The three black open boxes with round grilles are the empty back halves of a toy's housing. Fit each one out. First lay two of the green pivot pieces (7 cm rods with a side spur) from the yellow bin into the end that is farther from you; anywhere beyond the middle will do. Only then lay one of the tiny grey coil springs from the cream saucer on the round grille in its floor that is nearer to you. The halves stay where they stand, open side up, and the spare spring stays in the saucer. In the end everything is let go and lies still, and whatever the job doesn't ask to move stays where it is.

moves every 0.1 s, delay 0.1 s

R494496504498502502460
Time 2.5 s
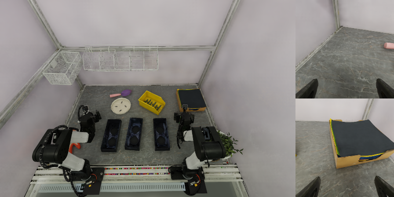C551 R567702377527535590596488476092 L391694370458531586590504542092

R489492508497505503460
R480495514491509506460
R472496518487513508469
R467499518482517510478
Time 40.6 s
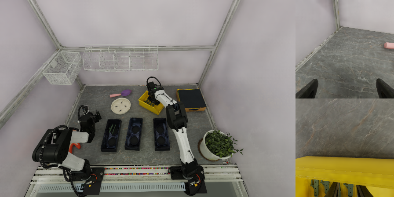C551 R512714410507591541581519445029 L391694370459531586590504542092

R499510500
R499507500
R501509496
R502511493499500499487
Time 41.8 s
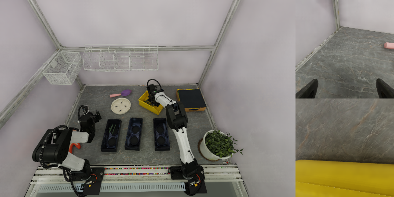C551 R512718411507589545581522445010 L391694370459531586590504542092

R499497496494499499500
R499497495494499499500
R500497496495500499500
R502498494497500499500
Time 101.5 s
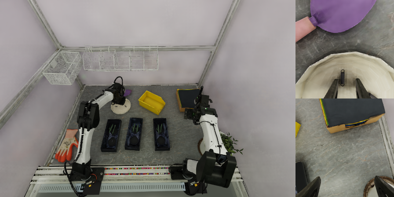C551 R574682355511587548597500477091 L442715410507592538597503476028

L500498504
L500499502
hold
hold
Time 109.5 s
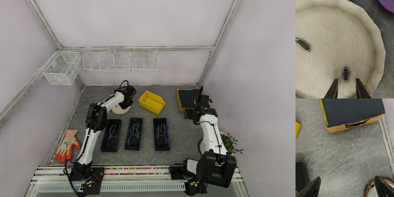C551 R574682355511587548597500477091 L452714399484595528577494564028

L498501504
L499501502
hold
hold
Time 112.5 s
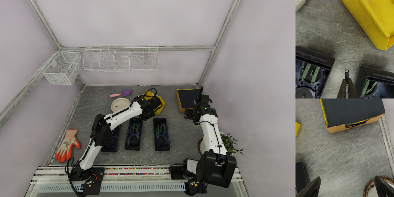C551 R574682355511587548597500477091 L499692360498594533596493528003

L552502438498516500498
L549510440498516500498
L537521445498516501498
L530529450498515502498
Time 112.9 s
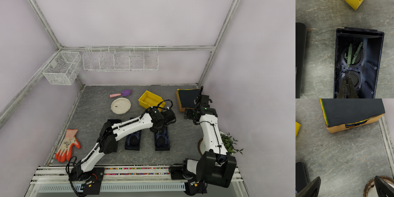C551 R574682355511587548597500477091 L517694339503595532599494509003

L520534461498513501498
L516537470498511500498
L512534482499508499498
L512527491499505497498
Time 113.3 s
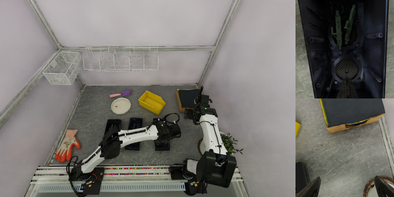C551 R574682355511587548597500477091 L521706327503595530600498497003

L510520498500502496498
L507516502500500496498
L505509502
L504503501
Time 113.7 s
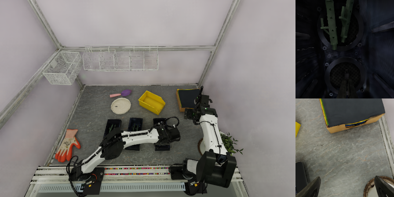C551 R574682355511587548597500477091 L523713326505595530600497496003

L504499500
L502499499
hold
hold
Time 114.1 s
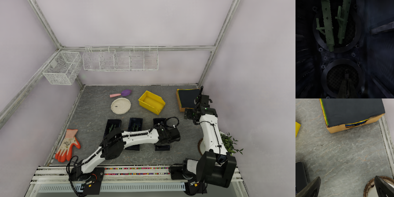C551 R574682355511587548597500477091 L524714327506595531600495496003

L500499498
L500499498
L501499498
L500499498
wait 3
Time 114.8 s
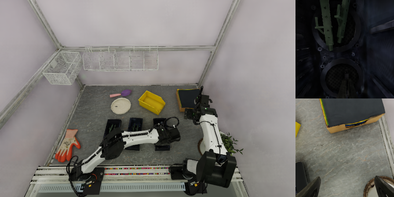C551 R574682355511587548597500477091 L524714326506595530600495496003

hold
hold
L500494501501499500518
L500490503502499498518
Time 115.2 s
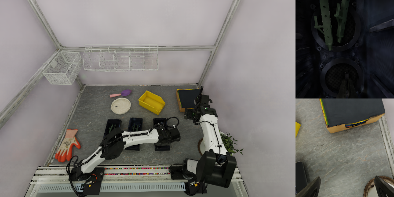C551 R574682355511587548597500477091 L524714326507595530600494496004

L501473504503498498514
L502456504503498497500
L492434505504496498500
L483418508505494498500
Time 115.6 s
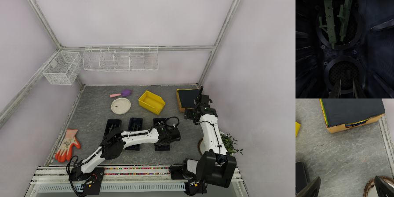C551 R574682355511587548597500477091 L523711326505596529600496496019

L456420510506493502500
L436427512506492504500
L418443518507491504540
L411458523508492504540
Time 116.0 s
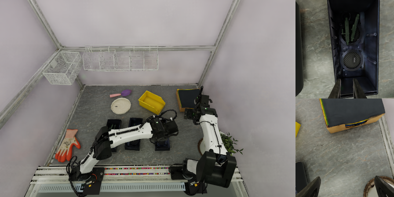C551 R574682355511587548597500477091 L513690327504595531600496499029

L411471524508493503540
L416476525509495501533
L420480525509496499523
L421482526510496498507
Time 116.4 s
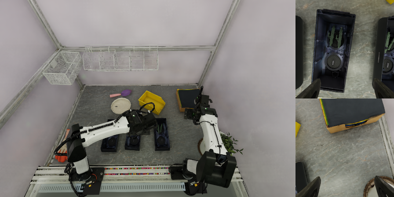C551 R574682355511587548597500477091 L482683331495594533600502508087

L422483526510497498500
L423485525509498498500
L422487525509499499500
L423488525508500500500
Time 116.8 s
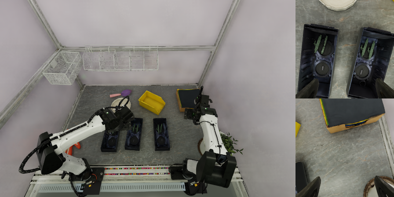C551 R574682355511587548597500477091 L453680337493592537599501516090

L430490522508502500500
L437490521507503500500
L455495518505506500500
L470498517503507501500
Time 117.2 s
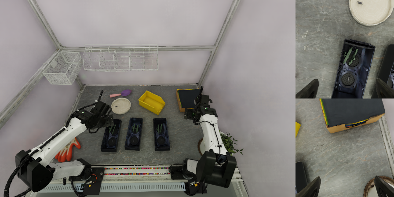C551 R574682355511587548597500477091 L427678342490591540597501523090

L489499513503508500500
L499498510504507500500
L503496509504504499500
L503495508504502499500
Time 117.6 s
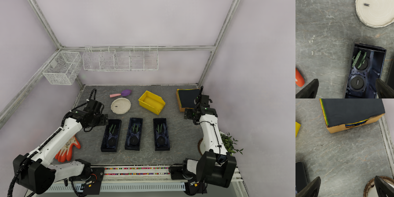C551 R574682355511587548597500477091 L421679344491591540598502518090

L502494508504501498500
L502494509505500498500
L501494508504500499500
L501495506503500499500
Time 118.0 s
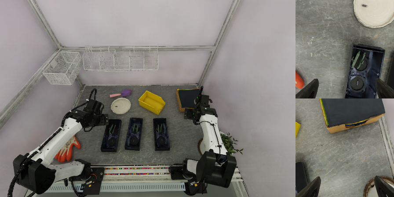C551 R574682355511587548597500477091 L421679345492591541599501516090

L500496503
L500497502
L500497501
L501497501
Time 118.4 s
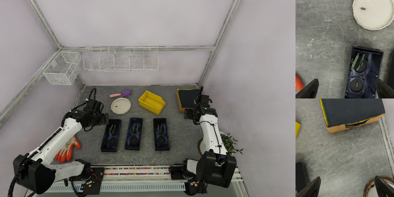C551 R574682355511587548597500477091 L421679346492590543599501516090

L500498501
L500498501
L500498501
L500498501
L500498501
L500498500
L501498501
L501498500
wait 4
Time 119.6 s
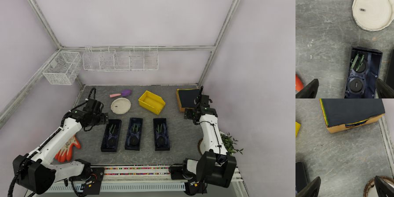C551 R574682355511587548597500477091 L421678346493590543599500516090

hold
hold
hold
hold
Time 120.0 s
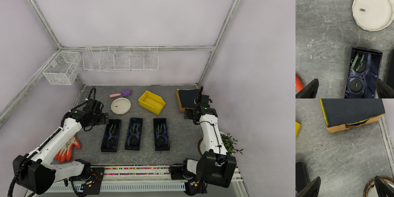C551 R574682355511587548597500477091 L421678346493590543599500516090

hold
hold
hold
hold
